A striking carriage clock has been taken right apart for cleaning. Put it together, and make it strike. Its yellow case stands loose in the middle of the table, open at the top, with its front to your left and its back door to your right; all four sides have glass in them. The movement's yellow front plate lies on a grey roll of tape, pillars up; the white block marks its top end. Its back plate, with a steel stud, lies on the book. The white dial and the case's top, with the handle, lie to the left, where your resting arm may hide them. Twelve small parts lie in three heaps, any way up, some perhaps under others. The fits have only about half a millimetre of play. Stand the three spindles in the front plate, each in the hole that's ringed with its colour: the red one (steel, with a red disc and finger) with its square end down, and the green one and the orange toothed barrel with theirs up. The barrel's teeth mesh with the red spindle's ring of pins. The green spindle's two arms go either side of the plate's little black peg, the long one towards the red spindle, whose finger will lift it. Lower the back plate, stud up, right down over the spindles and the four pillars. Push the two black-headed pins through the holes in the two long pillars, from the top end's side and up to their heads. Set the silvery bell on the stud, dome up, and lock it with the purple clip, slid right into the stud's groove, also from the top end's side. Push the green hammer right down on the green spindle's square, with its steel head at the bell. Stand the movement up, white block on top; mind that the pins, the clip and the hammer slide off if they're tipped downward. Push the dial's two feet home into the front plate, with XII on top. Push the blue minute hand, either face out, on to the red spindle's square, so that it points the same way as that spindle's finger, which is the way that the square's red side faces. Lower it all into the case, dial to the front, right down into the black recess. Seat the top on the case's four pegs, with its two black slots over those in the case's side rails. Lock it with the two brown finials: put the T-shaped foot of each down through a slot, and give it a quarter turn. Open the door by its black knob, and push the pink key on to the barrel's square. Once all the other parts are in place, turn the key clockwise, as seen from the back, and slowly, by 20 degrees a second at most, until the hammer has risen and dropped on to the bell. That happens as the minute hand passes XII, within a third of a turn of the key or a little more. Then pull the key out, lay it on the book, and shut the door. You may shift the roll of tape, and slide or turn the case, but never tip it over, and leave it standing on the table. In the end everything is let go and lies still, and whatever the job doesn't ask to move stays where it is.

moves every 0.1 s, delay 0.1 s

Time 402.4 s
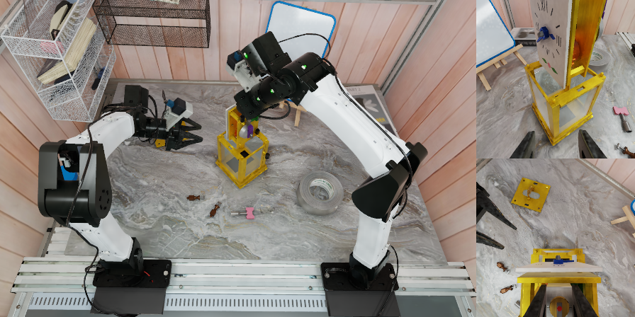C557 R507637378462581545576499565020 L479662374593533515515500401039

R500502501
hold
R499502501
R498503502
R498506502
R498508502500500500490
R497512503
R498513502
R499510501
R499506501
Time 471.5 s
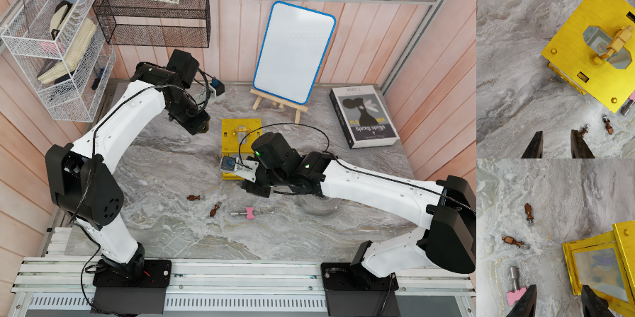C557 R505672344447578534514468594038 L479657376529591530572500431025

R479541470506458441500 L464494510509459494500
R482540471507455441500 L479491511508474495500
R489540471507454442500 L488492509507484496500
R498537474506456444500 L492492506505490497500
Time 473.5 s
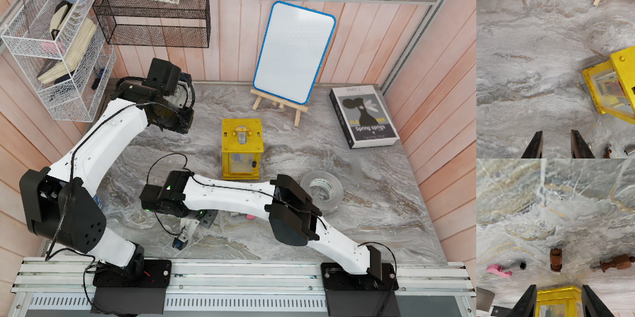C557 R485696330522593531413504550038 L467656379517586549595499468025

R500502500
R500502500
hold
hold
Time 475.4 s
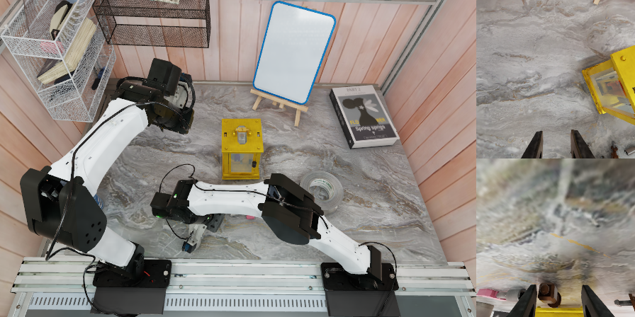C557 R490708332525591533414506551038 L467656379517586548595499468025

R493500504500500505500
R493500503500500505500
R493500503500500505500
R493500503500500505477
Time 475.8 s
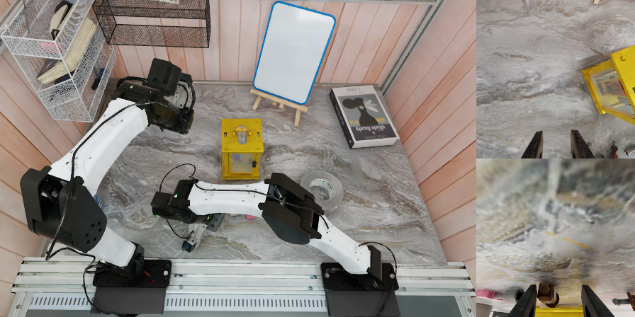C557 R489708332524591534414504551038 L467656379517586548595499468025

R494500502500500504477
R497499500499500502488
R501499498
R501499497
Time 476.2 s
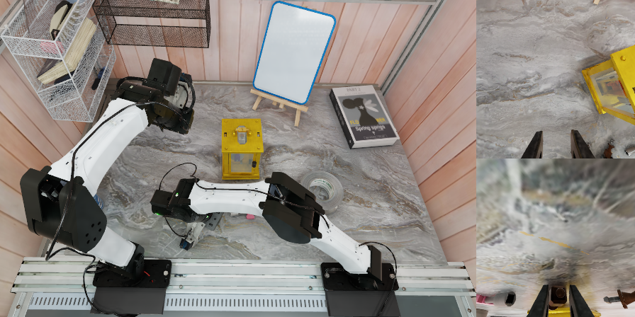C557 R487708334521591535414500551016 L467656379517586548595499468025

R501499498
R501499498
R501499498
R501499498
R501499498
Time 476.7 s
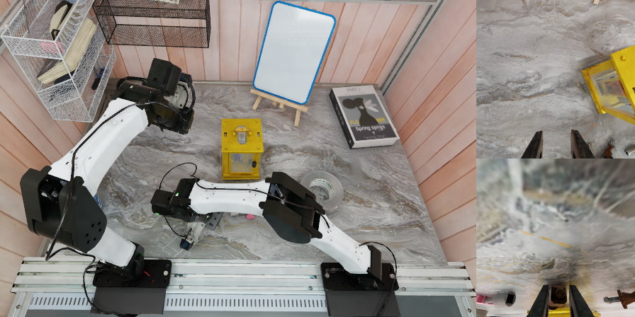C557 R487708334521592535414500551016 L467656379517586548595499468025

R501499498
R501499498499500500484
R501499498499500500484
R501499498500500500488
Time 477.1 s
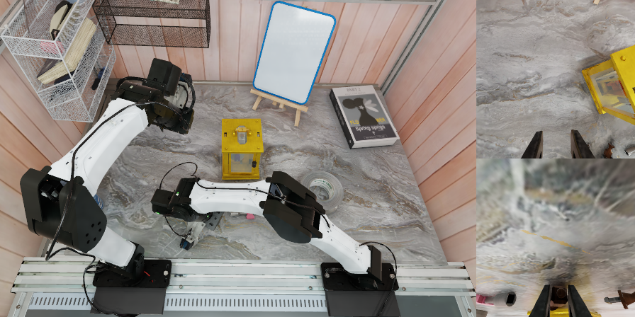C557 R488708334521592534414501551014 L467656379517586548595499468025

R500499499500500500488
R500499499500500500488
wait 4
R499499500500500500514
hold
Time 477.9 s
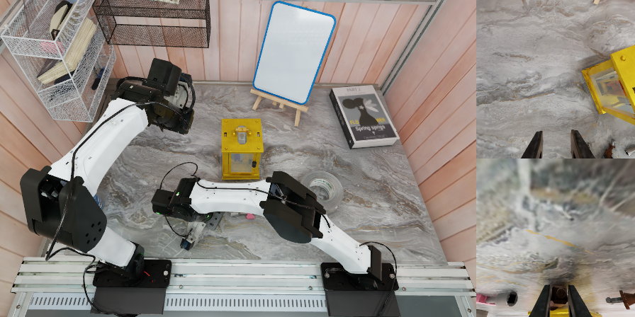C557 R488708333521592534414501551014 L467656379517586548595499468025

hold
R496499502501500502489
R495500502501500502489
R496500502501500501494
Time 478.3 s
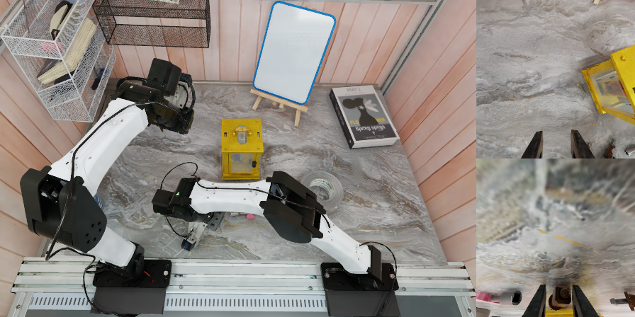C557 R489708333522592532414502551018 L467656379517586548595499468025

R497499502
R497499502
R497499502
R498499503502500501517
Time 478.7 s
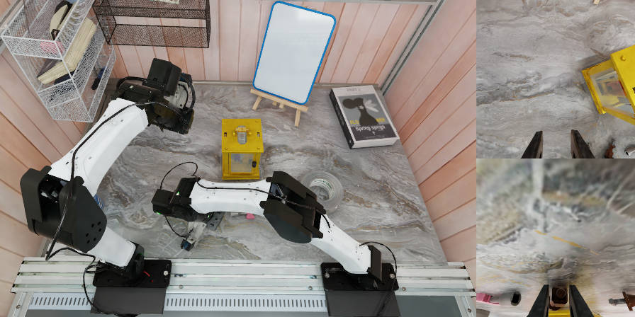C557 R488708333521592532414502551016 L467656379517586548595499468025

R499500502502500500517
R500501502501500500509
hold
R500501502
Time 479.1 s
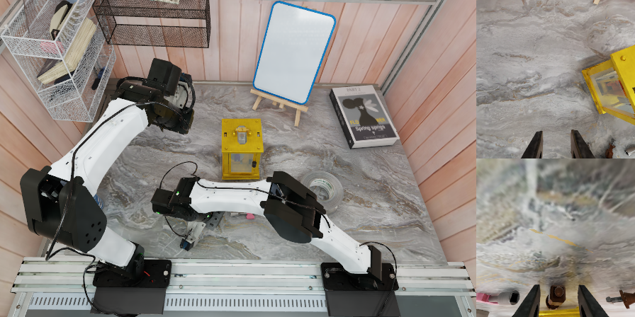C557 R488707333521592532414501551032 L467656379517586548595499468025

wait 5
R501500501500502500500
R501500501499504501500
R503499503497509502500
R504498504495513503500
R505500504493517504500
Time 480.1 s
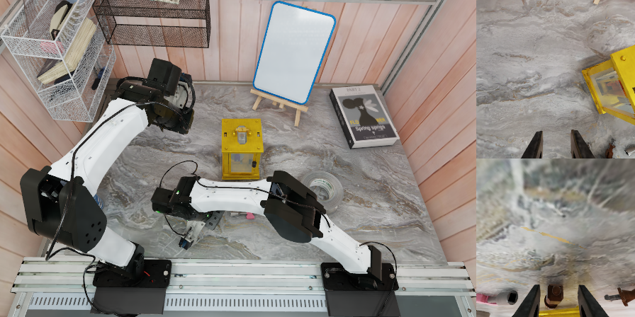C557 R487707334520593532416499554032 L467656379517586548595499468025

R507504502491519504500
R507506498491515502500
R506506495492512501500
R504504493494507500500
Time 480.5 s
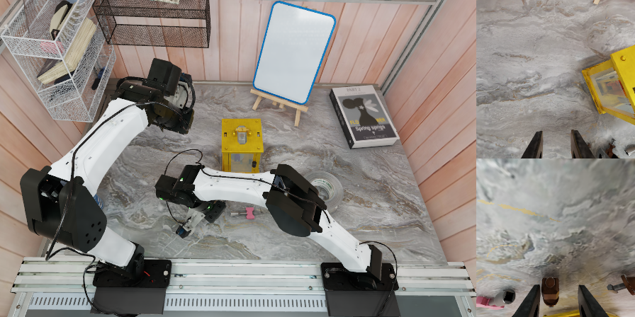C557 R489707337520595525426498567032 L467656379517586548595499468025

R503503493495505500500
R502502494496503500500
R502502494497502500500
R502502494497501499500
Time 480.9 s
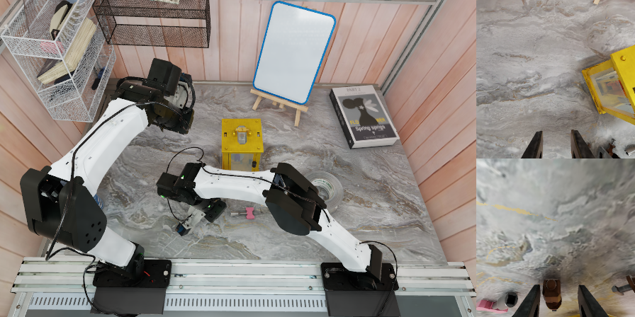C557 R489707337520596522429499570032 L467656379517586548595499468025

R502502495
R502501497
R501501498
hold
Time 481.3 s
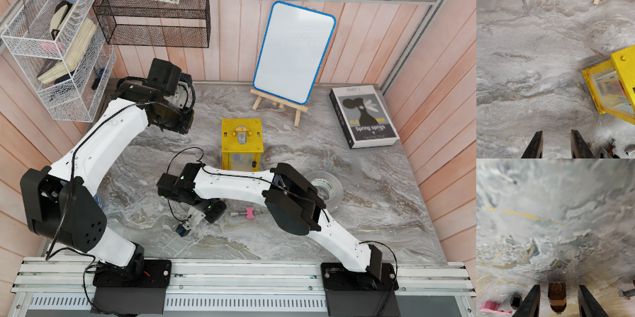C557 R490708336521596519429501571032 L467656379517586548595499468025

hold
hold
R500500501500500500484
R500500501500500500484
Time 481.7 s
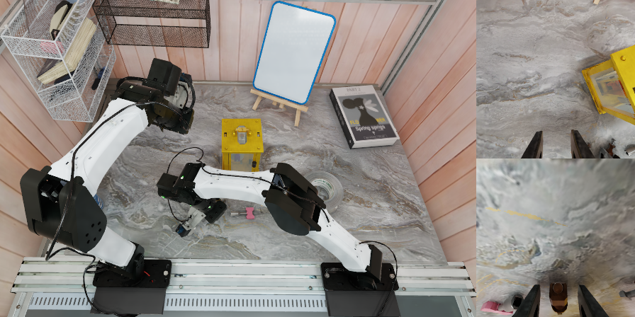C557 R490708336521596519429501571028 L467656379517586548595499468025

R500500501500500500491
hold
hold
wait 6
R500500500500500500484
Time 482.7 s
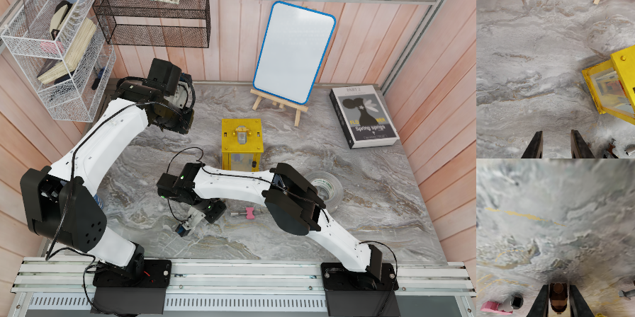C557 R490708336521596519429501571016 L467656379517586548595499468025

R500500500500500500484
R500500500500500500487
R500500500500500500487
R500500500500500500487
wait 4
R500497500
R500493500
R500483498
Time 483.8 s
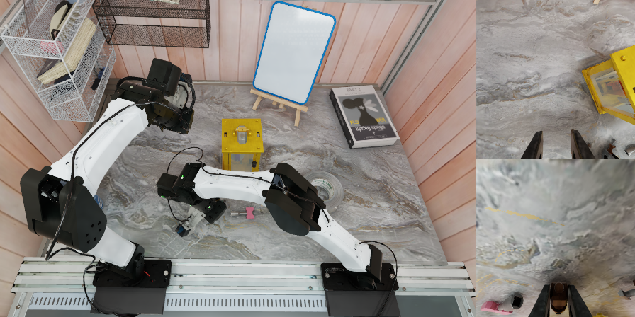C557 R489708336521596519429501571014 L467656379517586548595499468025

R500474496
R510468497497502502490
R520463497494505503490
R534456499488510508490
